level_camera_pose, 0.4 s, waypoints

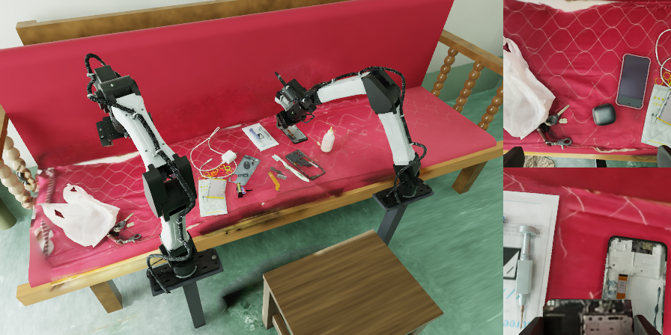R 139 854 1159, -32 82 47, 82 -1 57, 63. L -345 604 751, -21 87 45, 92 2 39, 94. Camera 925, 0 69 72, 100 0 0
R535713540468582547582499557063 L414651438479587545592502539094

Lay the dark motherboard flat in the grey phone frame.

R539717551472582549586499550022
